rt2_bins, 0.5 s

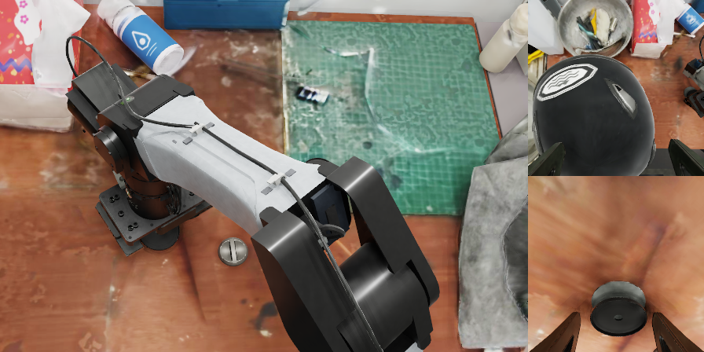R 315 20 17, -1 -1 -100, 53 -85 0, 65. L 281 279 299, 47 2 -88, 1 -100 -2, 92. Camera 8 0 798, 43 -13 -89, -6 -99 11

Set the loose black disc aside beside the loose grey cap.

0 128 128 128 128 128 128 79 128 128 128 128 128 128 0
